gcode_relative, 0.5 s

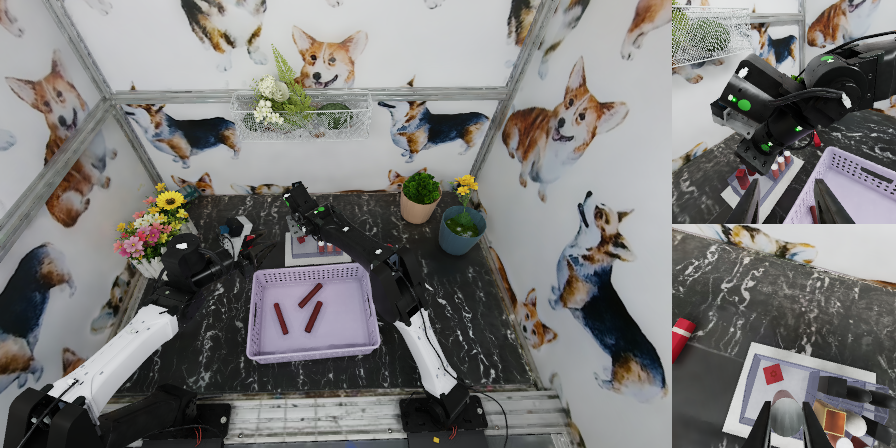R 504 37 140, 64 20 -75, 32 -95 1, 21. L 324 106 294, 63 -77 -11, -77 -63 -6, 38. Camera -129 -44 889, 64 -2 -77, -3 -100 0

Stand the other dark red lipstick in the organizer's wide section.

T1 G91 G1 X-0.4 Y0.0 Z-12.5 A0.0 B0.0 C0.0 S10.3
T2 G91 G1 X0.0 Y0.0 Z0.0 A0.0 B0.0 C0.0 S38.1
